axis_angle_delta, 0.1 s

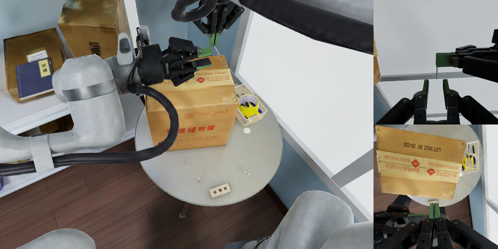R 495 -157 451, 2 0 -100, 13 -99 0, 4. L 450 -130 436, 12 -99 0, -1 0 100, 30. Camera 8 2 838, 54 -11 -84, -18 -98 1

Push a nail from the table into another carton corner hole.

right position: 0.2 0.5 -0.5; rotation: -0.10 0.92 0.37 0.9; gripper: 0.0
left position: 1.0 -1.4 -0.3; rotation: 0.23 -0.33 0.91 1.3
